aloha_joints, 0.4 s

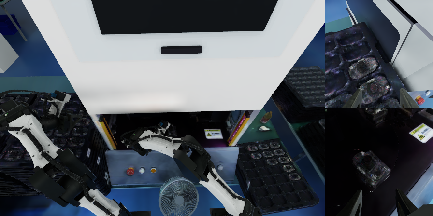R joints 56 142 116 -79 57 104, 361 46 292, 61 -59 -53, -67 -74 6, 45. L joints 48 106 107 -75 52 67, 357 429 497, 71 -40 -58, -47 -88 4, 47. Camera -65 72 1045, 63 -1 -77, -3 -100 -1
[0.839, 1.849, 1.875, -1.305, 0.912, 1.162, 0.50, 0.972, 2.487, 2.031, -1.382, 0.992, 1.812, 0.48]

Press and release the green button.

[0.991, 1.523, 1.533, -1.400, 0.935, 1.318, 0.51, 1.275, 2.212, 1.391, -1.002, 1.083, 1.845, 0.00]
